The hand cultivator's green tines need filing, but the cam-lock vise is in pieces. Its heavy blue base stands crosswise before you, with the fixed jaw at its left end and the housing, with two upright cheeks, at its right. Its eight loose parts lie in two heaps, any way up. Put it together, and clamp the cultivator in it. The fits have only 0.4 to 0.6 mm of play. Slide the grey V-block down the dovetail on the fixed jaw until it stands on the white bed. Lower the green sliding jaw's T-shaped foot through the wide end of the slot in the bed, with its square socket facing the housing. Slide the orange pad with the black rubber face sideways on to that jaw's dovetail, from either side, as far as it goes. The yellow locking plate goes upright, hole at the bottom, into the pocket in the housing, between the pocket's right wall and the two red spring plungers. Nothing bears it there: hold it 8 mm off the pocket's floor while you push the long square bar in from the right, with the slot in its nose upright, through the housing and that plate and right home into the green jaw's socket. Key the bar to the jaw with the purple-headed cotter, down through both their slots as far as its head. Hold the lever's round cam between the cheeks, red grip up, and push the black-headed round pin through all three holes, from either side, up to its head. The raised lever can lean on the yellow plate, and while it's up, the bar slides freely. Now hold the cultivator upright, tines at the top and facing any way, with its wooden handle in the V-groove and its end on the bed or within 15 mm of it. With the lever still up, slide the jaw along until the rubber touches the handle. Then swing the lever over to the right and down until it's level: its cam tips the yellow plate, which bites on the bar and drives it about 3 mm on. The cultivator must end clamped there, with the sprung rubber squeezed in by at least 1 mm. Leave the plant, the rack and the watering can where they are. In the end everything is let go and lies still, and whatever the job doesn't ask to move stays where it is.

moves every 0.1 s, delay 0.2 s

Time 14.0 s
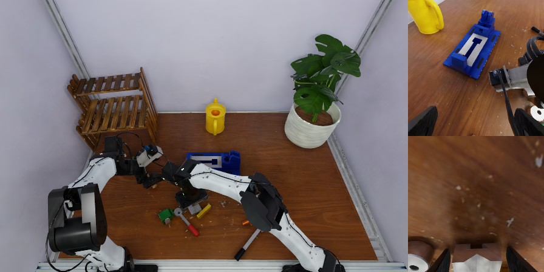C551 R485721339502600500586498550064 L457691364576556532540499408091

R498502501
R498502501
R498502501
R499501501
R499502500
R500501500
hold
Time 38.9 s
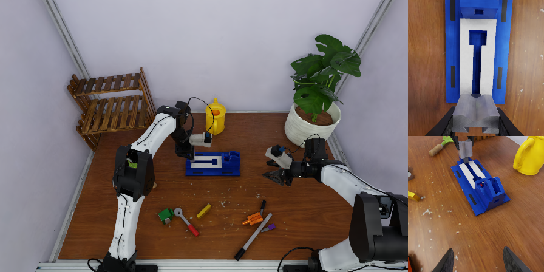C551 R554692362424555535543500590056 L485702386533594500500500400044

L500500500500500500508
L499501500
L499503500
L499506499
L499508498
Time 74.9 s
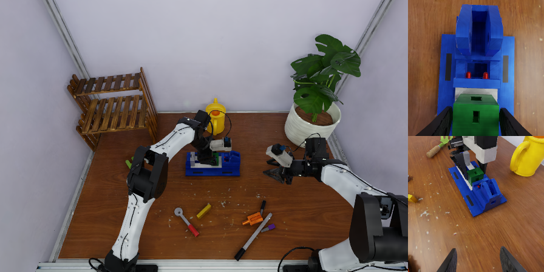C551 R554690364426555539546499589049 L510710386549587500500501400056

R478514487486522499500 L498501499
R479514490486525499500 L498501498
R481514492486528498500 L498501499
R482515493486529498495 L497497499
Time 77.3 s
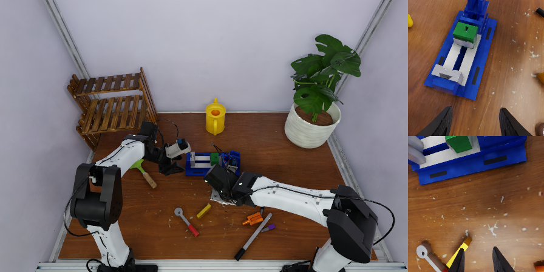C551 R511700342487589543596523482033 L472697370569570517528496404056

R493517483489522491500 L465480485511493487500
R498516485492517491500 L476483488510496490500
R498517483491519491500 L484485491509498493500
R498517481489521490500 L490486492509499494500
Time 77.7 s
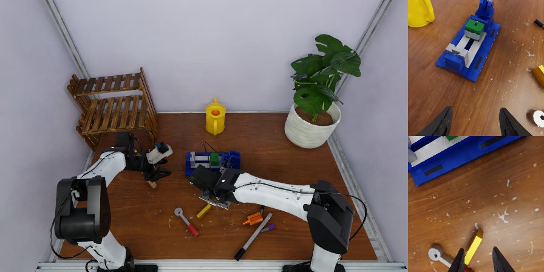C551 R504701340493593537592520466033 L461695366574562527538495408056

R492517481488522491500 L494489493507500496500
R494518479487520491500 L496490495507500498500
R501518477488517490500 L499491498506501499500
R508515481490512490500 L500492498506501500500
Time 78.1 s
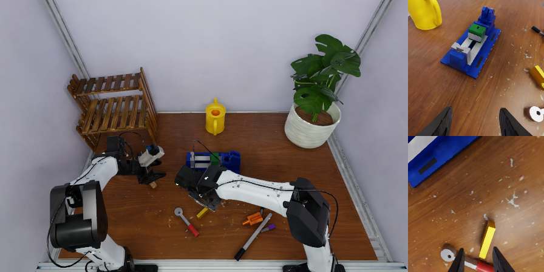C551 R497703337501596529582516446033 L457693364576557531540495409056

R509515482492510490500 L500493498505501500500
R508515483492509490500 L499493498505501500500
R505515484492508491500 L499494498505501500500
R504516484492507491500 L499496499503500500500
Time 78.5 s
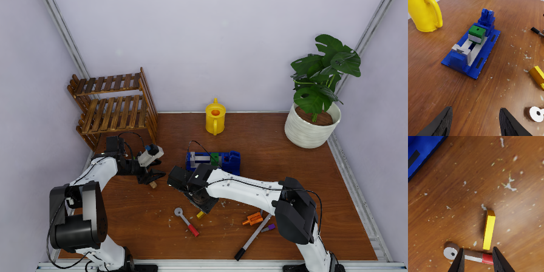C551 R495703335505597523576512436033 L457692364577556531540497408056

R507515484493506491500
R506515485494506491500
R506515484494506490500
R507514486494504491500
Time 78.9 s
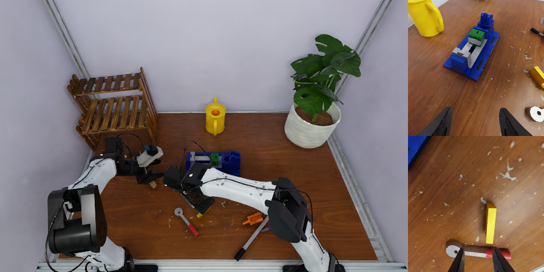C551 R493704333506598518571509430033 L457690364577555533539500408056

R510514487495502491500
R513514488496500490500
R513513490496500491500
R512513491497499491500
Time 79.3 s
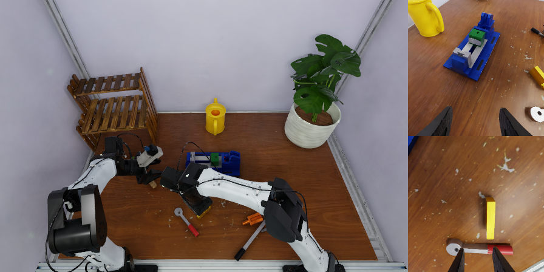C551 R491704332507599515568507427033 L457690364577555533539500408056

R511513491497499491500
R510512492497499492500
R507508495498499494500
R505502498
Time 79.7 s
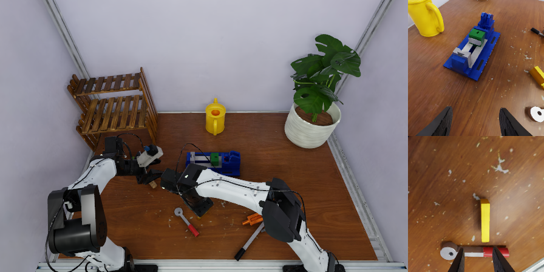C551 R493707330512598513568501427033 L457690364577555533539500408056

R502499501
R501498501
R500498502
R500499502
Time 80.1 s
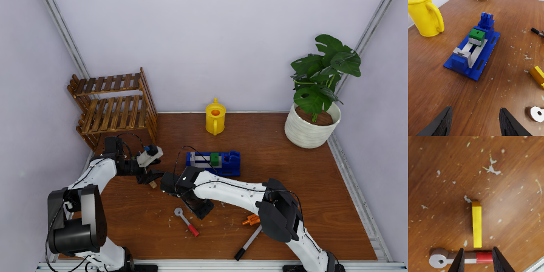C551 R495708329515598511568498427033 L457690364577555533539500408056

R500499502
R500499502
R500499502
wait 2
R500504501
R500508501
R501515501501500501500
R503521501
R503522501
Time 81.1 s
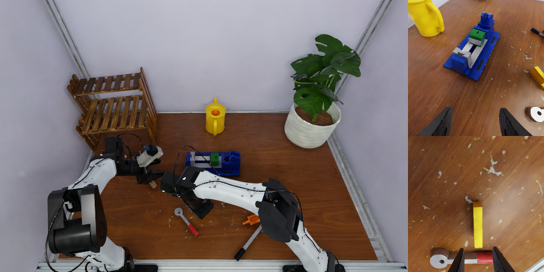C551 R495708329515598512568498427033 L457690364577555533539500408056

R499513503501499503500
R497510504501499504500
R498509504501499503500
R499509503
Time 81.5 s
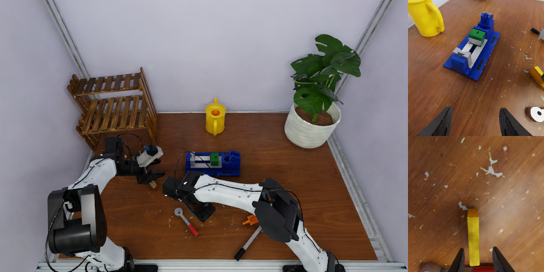C551 R496714329516598512568497427033 L457690364577555533539500408056

R499509503
R500508503
R501509503
R501510502
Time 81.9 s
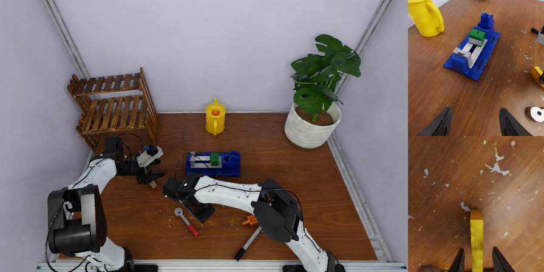C551 R495716329515598513569499427033 L457690364577555533539500408056

R502509502
R502508501
R502506501
R502505501
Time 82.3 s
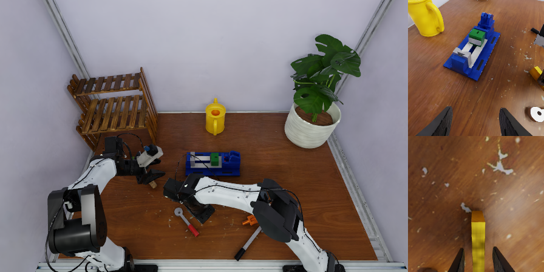C551 R495718329514598513569500428033 L457690364577555533539500408056

R503505501
R503505501
R502504501
R500502502
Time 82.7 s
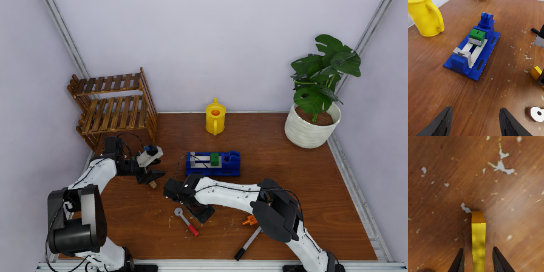C551 R495718329514598513569499428033 L457690364577555533539500408056

hold
hold
hold
hold
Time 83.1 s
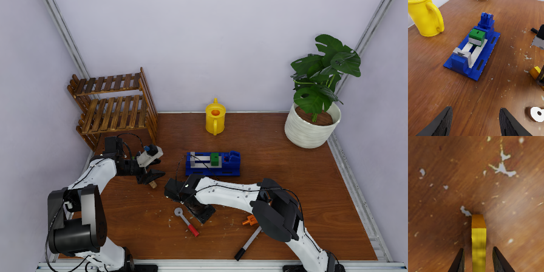C551 R495719330514598513569500428033 L457690364577555533539500408056

hold
R501500499500500500468
R501500499500500500468
R500500499500500500488
R500500499500500500489
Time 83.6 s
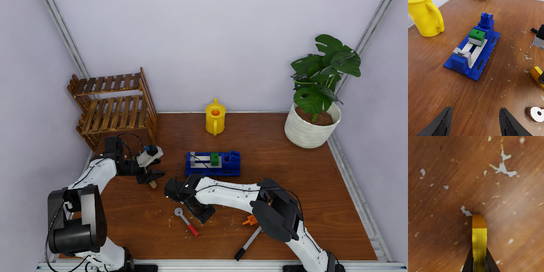C551 R495719330514598513569500428012 L457690364577555533539500408056

R500500499500500500489
R501493499
R501485499
R501478499
R501471499
R499472500
R499477501
R500481500
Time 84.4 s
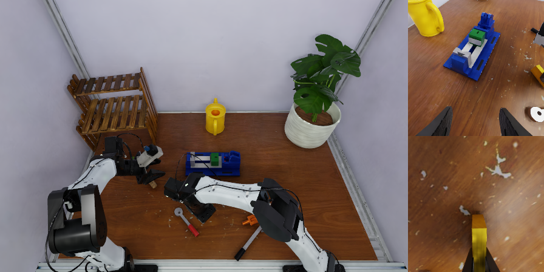C551 R496716330515598512569498428012 L457690364577555533539500408056

R499483500
R498483501
R497483501
R497484501
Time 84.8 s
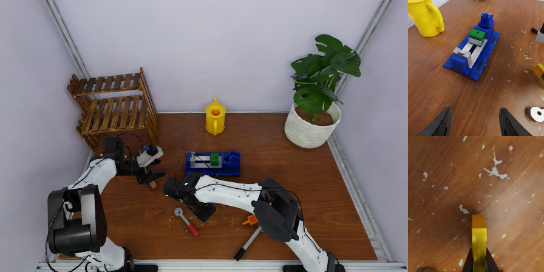C551 R496716329516598512569497428012 L457690364577555533539500408056

R498488501
R500494500
hold
R500503500
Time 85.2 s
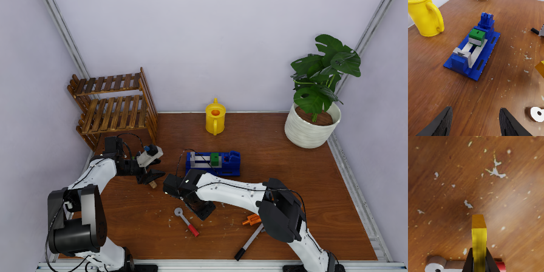C551 R495711330514598513569500428012 L457690364577555533539500408056

R500503500
R500502500
R499502500
R500503500
R500503500
R500502500
R500502500
R500502500
R501501502502500499490
R501500503504499499490
R504497508510496497490
R507494512515494496490
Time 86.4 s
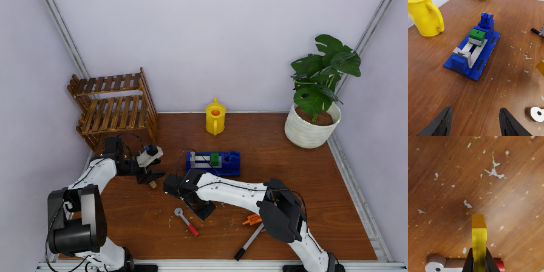C551 R496711330514598514569500428012 L457690364577555533539500408056

R508490514520492495490
R507483517524490495490
R505479520527489495490
R505479522528488495490
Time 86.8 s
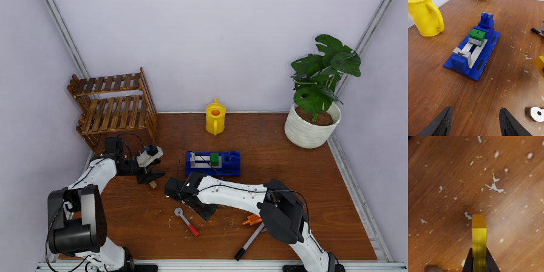C551 R499711332519595525572504431012 L457690364577555533539500408056

R506480523529488494490 L505499499499502501500
R505479524529488494490 L511498499498503502500
R504478525530488495490 L524494499494506504500
R503476525530488495490 L535488500492509506500
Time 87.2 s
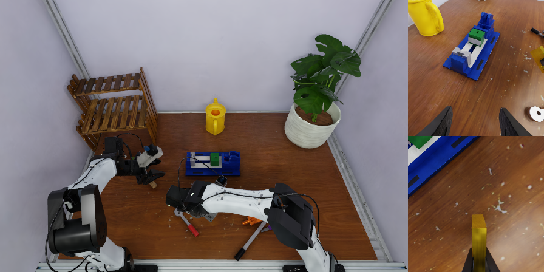C551 R502708337521585548580514441012 L457691363577555532539499408056

R501476523528489496490 L542484501491511507500
R499475522527490497490 L542488498488510508500
R497477519524491498490 L537494495487508508500
R497477517523491497490 L536495494486508509500
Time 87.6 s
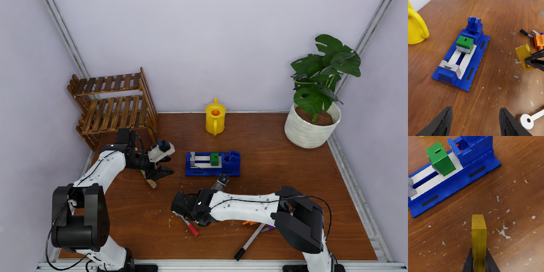C551 R506705342520570568587520454012 L469686363577561521529496404056

R497477516523492498490 L537494494486508509500
R497478514521492498490 L535493495487508509500
R497477513521493499490 L536493493487508509495
R496476514521493499490 L536493492486509510495
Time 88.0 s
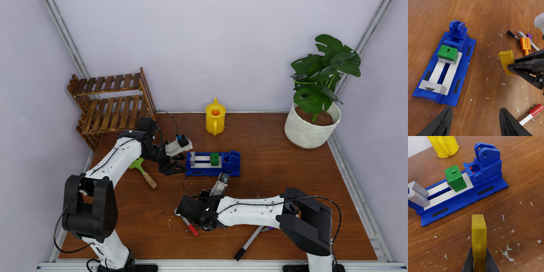C551 R508702347516555582592522467012 L484682362573568504517487402056

R495477512519495500490 L532495492487508509493
R495477512518496500490 L530496491488508509494
R496478511516496501490 L525497490488506508500
R498479510515497502490 L523497491489506508500
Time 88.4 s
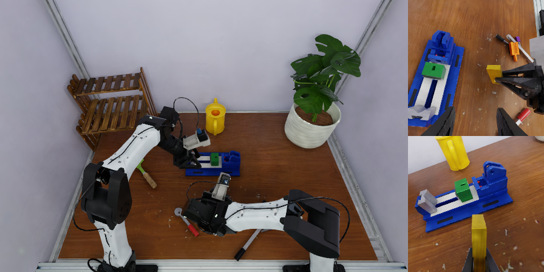C551 R509700349512544589595522476012 L494679362568573492510480402048

R498480509513498502490 L517499492491504506500
R496479508512499503490 L513501492492504506500
R498480508511499503490 L511501492493503505500
R500482507511499503490 L512501495494504504500
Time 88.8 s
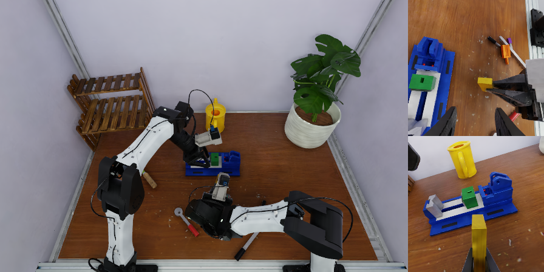C551 R508698351508534594597521484012 L502677360563576481505472404046

R501483507510500503490 L512501494495503504500
R500483507509500504490 L511502495495503504500
R500481507510500504490 L510502495496503504500
R502482508512499503490 L510502496496503503500
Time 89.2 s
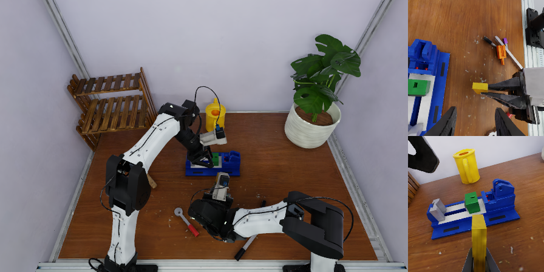C551 R509697352506528596597520488012 L505676360560577477503469405046

R502483507511499503490 L507503496496502503500
R501483506510500504490 L505504496497502502500
R499484505508500505490 L503504497498501502500
R499488503506501504490 L503504498
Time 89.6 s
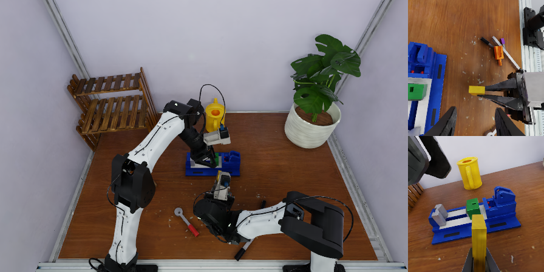C551 R510695353504522598598519492012 L507676359559577474502467406046

R500492503504501504490 L503504498
R501494502503501503490 L504504498
R501495502503501503490 L503503499
R501496501502501503490 L502503500
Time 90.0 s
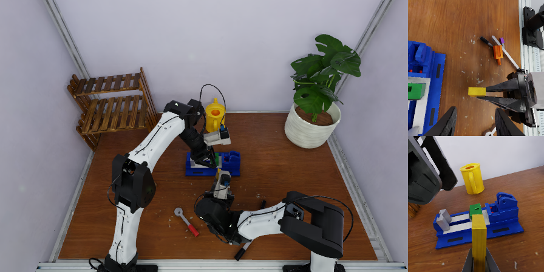C551 R509693354503519598598521493012 L507676359558577474502467406046

R500497501502501503490
hold
hold
R500502500
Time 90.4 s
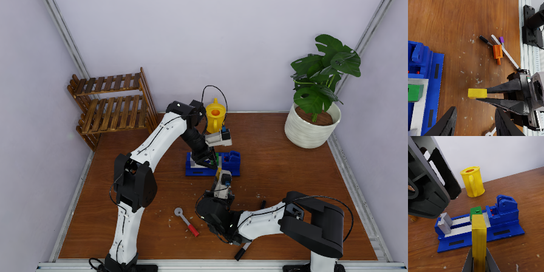C551 R509691354504517598597523492012 L508677359557577473502466406046

R500503500
R500504500
R500503500
R500503500
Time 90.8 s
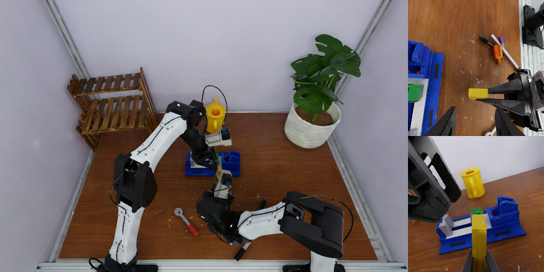C551 R509691354504516599597525492012 L508677359557577473502466406046

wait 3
L503502499
L505504498500500499500
L509509496
L511512495500500498500
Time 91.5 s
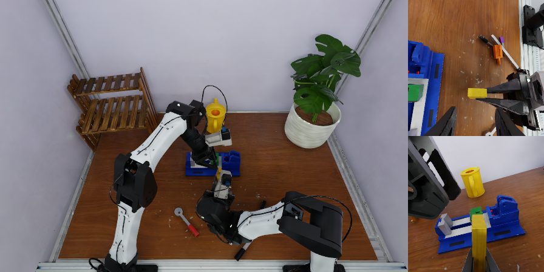C551 R509691354504516599597524492012 L508677359557577473502466406046

L511511495
L510506497502500497500
L509501499503500496500
L509499499503500496500
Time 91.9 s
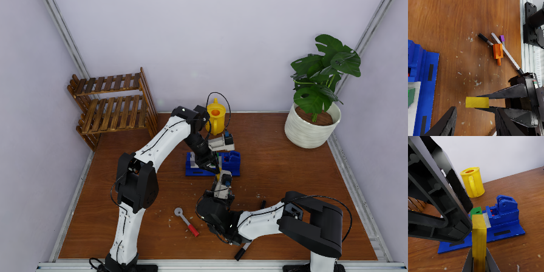C551 R509691354504516599597524492012 L510683357556577470502463407046

L508498498503500496500
L508497497502500496500
L507496496502500496500
L506493497503500496500
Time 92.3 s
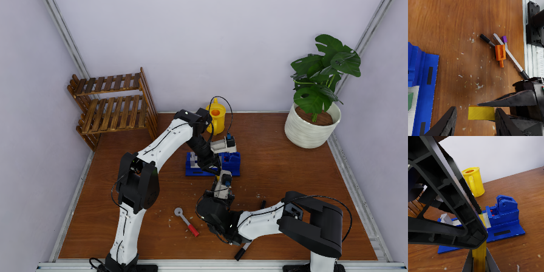C551 R509691354504516599597524492012 L512686357556577471502463407046

L504492497502500496500
L503489497503500496500
L503488497503500496500
L502488497502500496500
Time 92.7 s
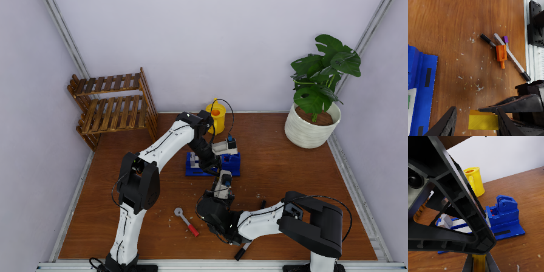C551 R509691354504516599597524492012 L513687356556577471502463407046

L502488497502501497500
L502489497502501497500
L502493498
L502496498
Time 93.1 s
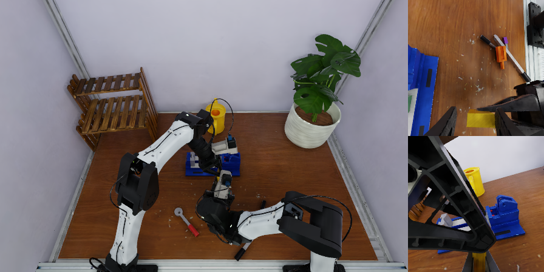C551 R509691354504516599597524492012 L513685356557577472502465406046

hold
L500502500
L500502500
L500502500
